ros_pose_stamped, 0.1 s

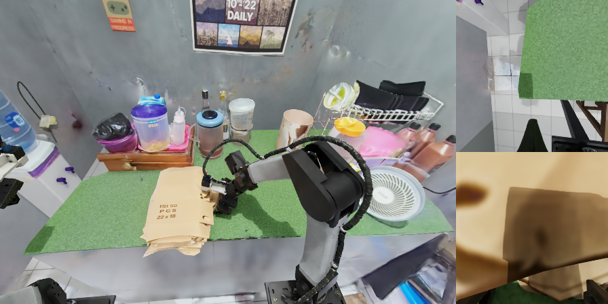R 312 -81 14, 11 53 -84, 98 -20 0, 88. L 214 437 215, 34 16 -93, -2 -98 -18, 0. Camera -83 -65 637, 73 -8 -67, -8 -100 4
right_pose: {position: {x: 0.3124, y: -0.0806, z: 0.0140}, orientation: {x: -0.743, y: -0.607, z: -0.218, w: 0.180}}
right_gripper: {position: 0.0883}
left_pose: {position: {x: 0.2142, y: 0.4370, z: 0.2152}, orientation: {x: -0.981, y: 0.027, z: -0.173, w: 0.085}}
left_gripper: {position: 0.0000}

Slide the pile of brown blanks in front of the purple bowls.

right_pose: {position: {x: 0.3130, y: -0.0422, z: 0.0105}, orientation: {x: -0.742, y: -0.604, z: -0.223, w: 0.184}}
right_gripper: {position: 0.0887}
